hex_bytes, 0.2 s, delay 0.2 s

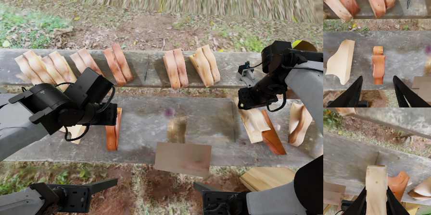R 293 540 209, 0 100 0, 98 0 20, 34. L -196 513 165, 1 97 26, 100 0 -3, 66. Camera 630, -1 94 35, 100 1 0

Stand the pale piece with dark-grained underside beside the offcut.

8276BA80480E7FA4D7FFF7F67FA7FB8027F08094F2
